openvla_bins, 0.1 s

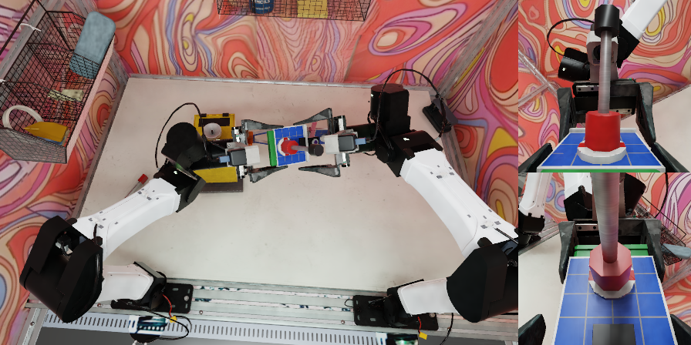R 88 -55 645, -99 12 8, -13 -98 -12, 91. L 42 -51 625, 99 -10 -10, 12 98 15, 78. Camera 853, 0 -48 -88

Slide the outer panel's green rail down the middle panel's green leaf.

127 128 128 127 127 127 255 128 128 128 128 128 128 101
